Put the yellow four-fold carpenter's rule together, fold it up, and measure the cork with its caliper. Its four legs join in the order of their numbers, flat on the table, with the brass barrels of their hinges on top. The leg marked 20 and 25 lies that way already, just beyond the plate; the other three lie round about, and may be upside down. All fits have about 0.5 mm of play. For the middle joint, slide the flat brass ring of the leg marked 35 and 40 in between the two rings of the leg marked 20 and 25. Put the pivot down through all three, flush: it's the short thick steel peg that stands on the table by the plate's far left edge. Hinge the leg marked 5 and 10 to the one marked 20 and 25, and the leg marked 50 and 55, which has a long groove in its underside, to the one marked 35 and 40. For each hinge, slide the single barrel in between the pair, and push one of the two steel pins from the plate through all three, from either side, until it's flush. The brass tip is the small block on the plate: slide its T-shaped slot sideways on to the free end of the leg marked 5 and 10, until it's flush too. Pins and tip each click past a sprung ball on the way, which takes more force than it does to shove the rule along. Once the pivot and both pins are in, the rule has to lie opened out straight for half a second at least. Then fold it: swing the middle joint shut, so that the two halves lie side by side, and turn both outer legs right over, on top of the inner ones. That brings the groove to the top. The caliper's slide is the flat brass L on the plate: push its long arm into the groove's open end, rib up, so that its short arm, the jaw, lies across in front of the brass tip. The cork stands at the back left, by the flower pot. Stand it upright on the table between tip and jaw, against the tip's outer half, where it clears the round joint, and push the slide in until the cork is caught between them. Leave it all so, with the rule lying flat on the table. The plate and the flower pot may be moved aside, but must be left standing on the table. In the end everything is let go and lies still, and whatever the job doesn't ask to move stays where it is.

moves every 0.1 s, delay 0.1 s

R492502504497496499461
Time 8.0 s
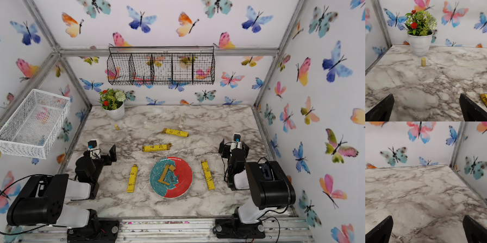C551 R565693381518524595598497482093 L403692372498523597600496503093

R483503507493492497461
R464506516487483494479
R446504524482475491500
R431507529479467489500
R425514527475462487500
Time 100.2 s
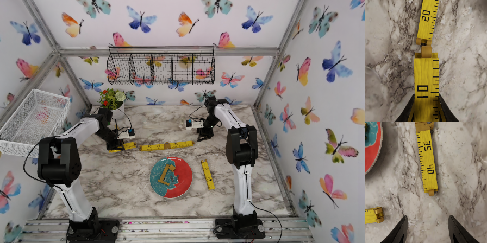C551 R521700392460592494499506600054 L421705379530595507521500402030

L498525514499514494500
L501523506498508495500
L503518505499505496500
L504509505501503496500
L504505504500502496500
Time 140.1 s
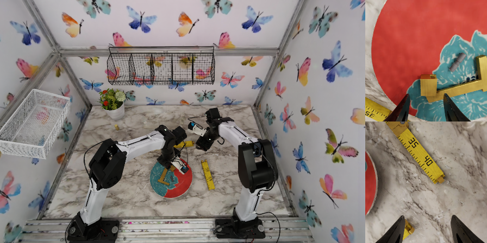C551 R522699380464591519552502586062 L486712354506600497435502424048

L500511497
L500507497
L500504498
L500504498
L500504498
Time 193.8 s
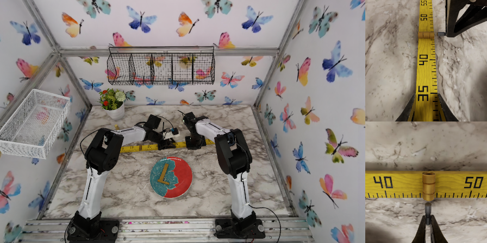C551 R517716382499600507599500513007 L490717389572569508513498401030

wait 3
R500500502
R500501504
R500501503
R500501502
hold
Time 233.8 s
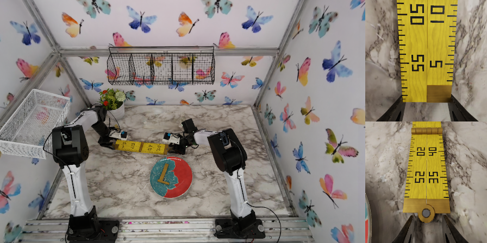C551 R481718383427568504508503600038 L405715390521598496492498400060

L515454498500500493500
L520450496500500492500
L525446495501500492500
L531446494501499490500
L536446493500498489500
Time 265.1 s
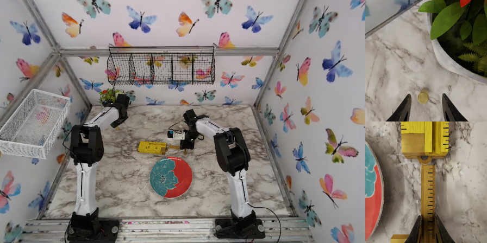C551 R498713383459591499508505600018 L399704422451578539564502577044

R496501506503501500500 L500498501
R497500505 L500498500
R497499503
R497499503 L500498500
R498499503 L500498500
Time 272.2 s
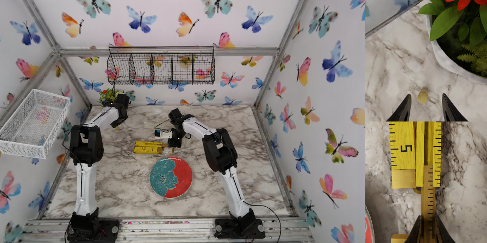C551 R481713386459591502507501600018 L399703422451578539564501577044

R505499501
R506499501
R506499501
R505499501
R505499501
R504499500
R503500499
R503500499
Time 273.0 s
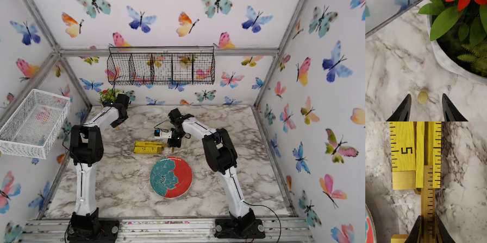C551 R481713386459591502507501600018 L399703422451578539564501577044

R503500500
R503500500
R502500500
hold
hold
hold
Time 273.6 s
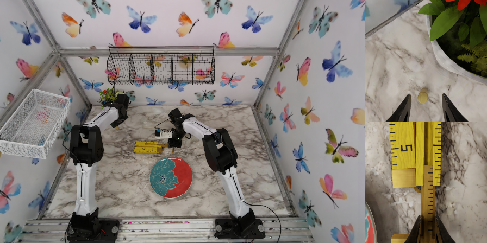C551 R482713386459591501508502600018 L399703422451578539564501577044

R500500500501500500516
R500500500501500500516
R500500500501500500510
hold
hold
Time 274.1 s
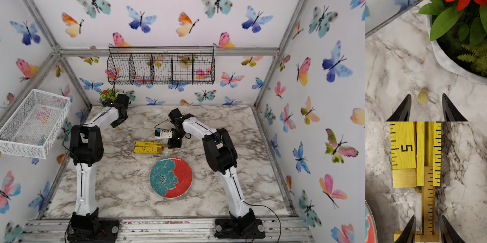C551 R481713386459591501508502600033 L399703422451578539564501577044

hold
R500495500 L505500497496505500540
R501490499 L509501494493510500540
R501481499 L520502487485522500525
R501472499 L528501480479533500505
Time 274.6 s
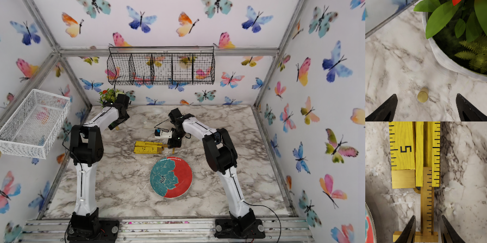C551 R482713386459591501508503600033 L400704421454580538569505572086

R511467501500508499500 L537498474475543499500
R521467501499516498500 L545496471473550498500
R542471500497531495500 L548497469474555498500
R559478501496542492500 L548501467475558497500
R558486503496542492500 L548504465477560496500
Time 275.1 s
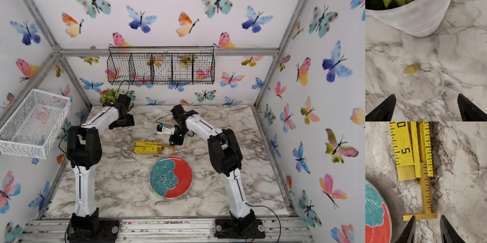C551 R490703385463593506528506596033 L414704412476591533596518520088

R547489507498537493500 L548503465479561495500
R527493508500524495500 L549501465483562493500
R515496505501514497500 L549500465486563491500
R508496503502508498500 L550499464489564489500
R506496503502505498500 L550498465492564487500
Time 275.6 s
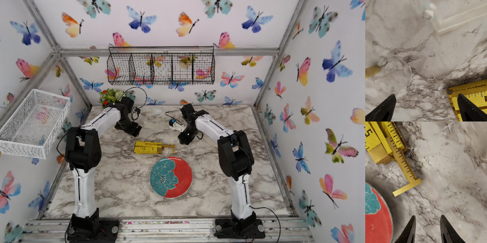C551 R500702386470595512555507583033 L430706402503598521584509447088

R505494504503503498500 L551497465495564485500
R505492504503503498500 L551497464498564484500
R504493503503502499500 L550496465500561482500
R503494503 L548494465502558481500
R501498501 L539493471502546483500
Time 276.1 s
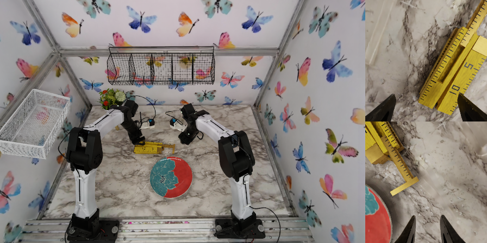C551 R501700387472595515557504582033 L447707392528596506527499404088

R501502500 L531494475501536485500
R501503499 L521495481500523489500
R501503499 L514496486498514491500
R500503499 L510497488497507494500
R500503500 L508497490496504495500
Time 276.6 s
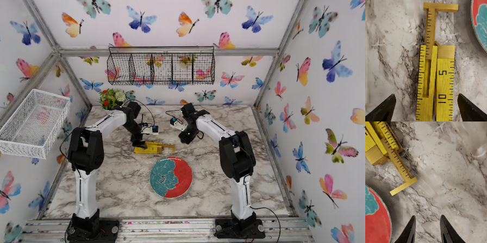C551 R501700387472595516558503582033 L453706388538593501497502400088

R500502499 L507497490496502495500
R500502500 L507498490496502495500
R500502500 L506498492496501496500
L504498494497501498500
L503498496
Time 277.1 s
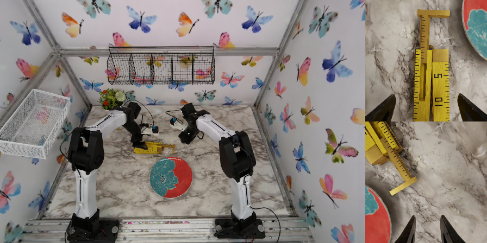C551 R502700387472595516558503582033 L454705386541591497495499400088

L502499499
hold
L500499502
L499499503
L499499503
L499499503
L499499503
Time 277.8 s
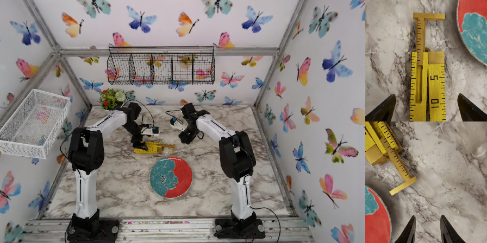C551 R502700387472595516558503582033 L455705385541591496495498400088

L499500502
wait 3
L501511498
L502519495
L502520495
L502521496
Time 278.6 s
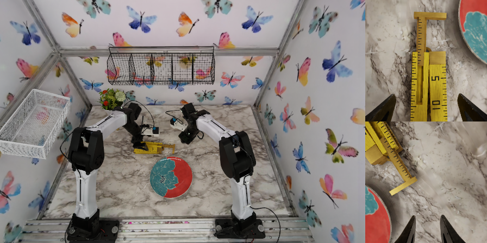C551 R502700387472595516558503582033 L455708384541591495495497400088

L502519501
L501520501
L500518499
L500519498
L500520498
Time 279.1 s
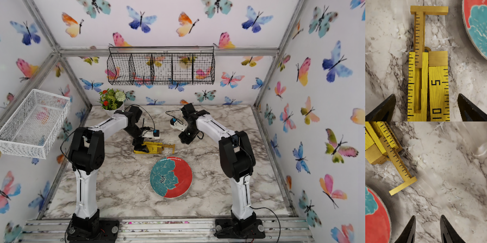C551 R502701387472595516558504582033 L455711385542591498494500400088

L500521497
L500522497
L499525496
L499524495497500501500
L499522495497500501500
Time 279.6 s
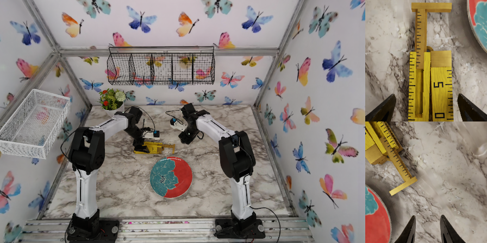C551 R502701387472595515558504582033 L455713385542591499494501400088

L499519495497500501500
L499517495497500501500
L499517495497499501500
L499517494496499501500
L499515495497500501500
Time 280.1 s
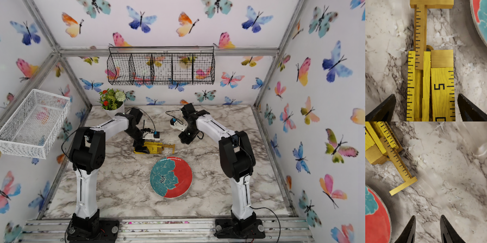C551 R502701387472595515558504582033 L455716385542591498494500400088

L500508497
L500502499
hold
hold
hold
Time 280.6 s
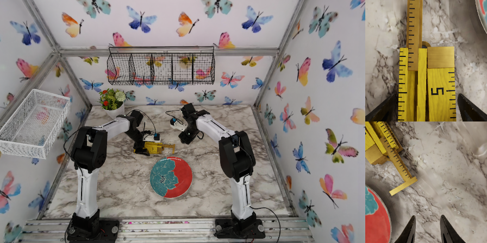C551 R502700387472595515558504582033 L455718384542591496494499400088

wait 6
L500498500500500500495
L500498500500500500495
L500498500500499500492
L500499500500500500492
L500499500500500500492
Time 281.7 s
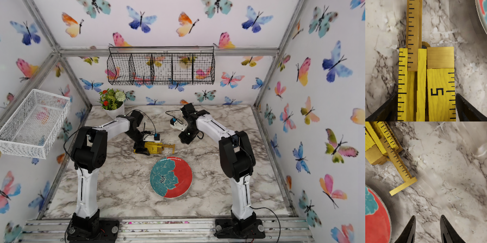C551 R502700387472595516558504582033 L455718384542591496494498400078

L500498500500500500492
L500499500500500500492
L500499500500500500492
L500499500500500500492
L500499500500500500492
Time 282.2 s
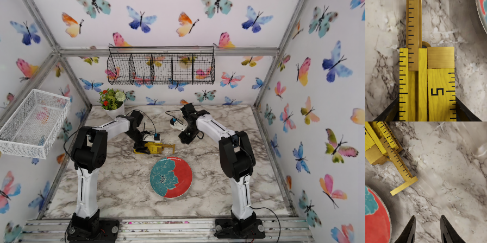C551 R502700387472595516558504582033 L455718384542591496494499400063

L500499500500500500492
L500499500500500500492
L500499500500500500495
L500499500500500500495
L500499500500500500522
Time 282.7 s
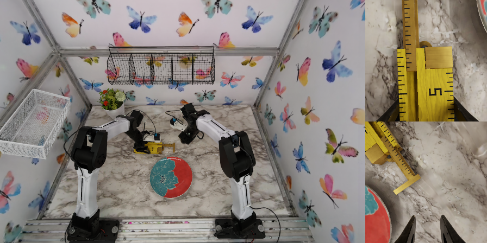C551 R502700387472595516558504582033 L455718384542591496495499400061

L500499500500500500522
L500499500500500500514
hold
L501499502
L501498502
L501498502
L501499502
L501499502
L500499502
L500499502
L500499502
L500499502
L500498502
L500499502
L500499502
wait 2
L500494501
L500489501
L500479500
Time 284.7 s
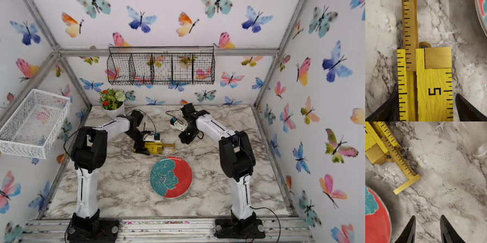C551 R502700387472595516558504582033 L455717384542591497495499400082

L499470497
L497467497499498501500
L495468497498496502500
L485478502496484506495
L476488506493474510495
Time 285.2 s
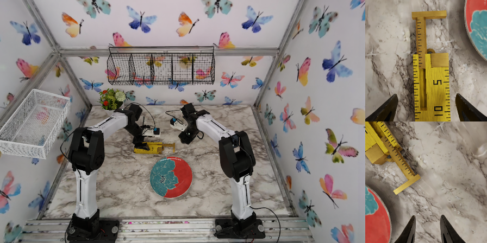C551 R502700387472595516558504582033 L456706387542591500498501400080

L465496514492459514492
L456498522493448516492
L449498528496439516492
L447497530498436516492
L447496533502434514492
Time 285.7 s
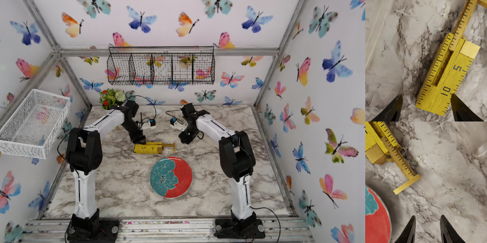C551 R502700387472595516558504582033 L442706393522597510552497415066

L447495534506433513492
L446499534509432511492
L446501534512432510492
L446502536516433508492
L445505537519433507493
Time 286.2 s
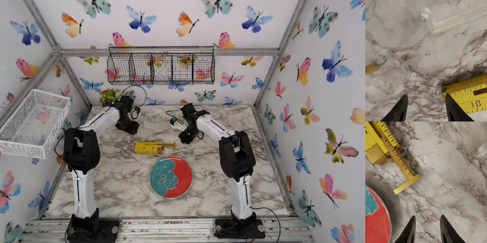C551 R502700387472595516558504582033 L426701405495596527596512476051

L444510537521434505500
L443512536524435504500
L444510535527438504500
L446507533529441504500
L455505528526452504500
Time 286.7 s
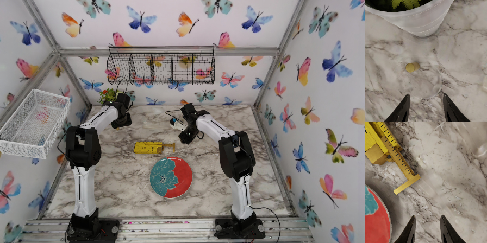C551 R502700387472595515558504582033 L408702417467587537586511550047

L463505522522462503500
L473506513514475504500
L481507508508484504500
L486509504504490504500
L488511503502493504500
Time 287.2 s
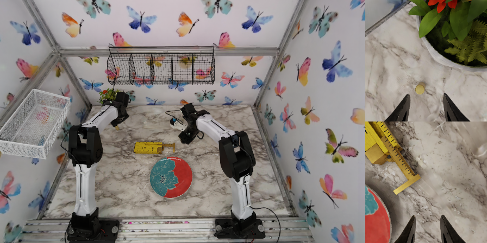C551 R502700387472595515558504582033 L402700422456580541567499574047

L489513502500495504500
L489513501500496505500
L491512501499497504500
L493507500499498503500
L496503499
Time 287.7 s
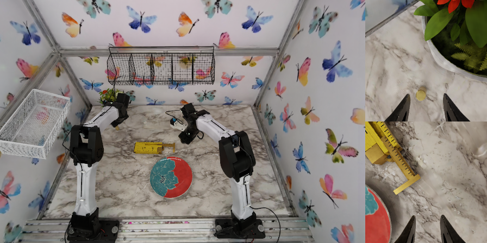C551 R502700387472595515558504582033 L400703422452578539564501577047

hold
hold
hold
hold
L501505496
L500510491
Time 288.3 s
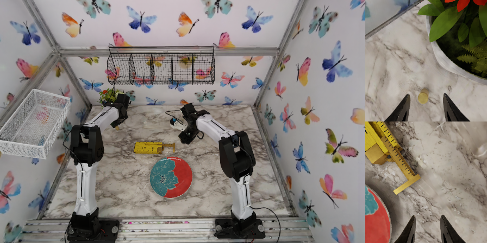C551 R502700387472595515558504582033 L399703422451578539564502577047

L500516491
L500514493
L501504500503500499500
L502499502504500499500
L501501500
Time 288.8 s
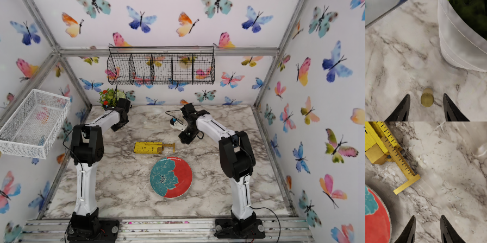C551 R502700387472595515558504582033 L399710420451578538564503577047

L501503498
L501505498
L501507497
L501508497
L501507496
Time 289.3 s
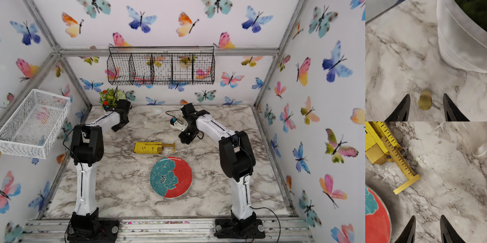C551 R502700387472595515558504582033 L399711421451578540564501577047

L501506496
L501504496
L501504496
L501504496
L501504495
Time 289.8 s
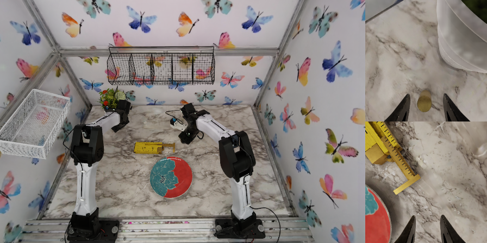C551 R502700387472595515558504582033 L399712421451577540564500577047

L501504496
L501502497
hold
L501498500
L501498501
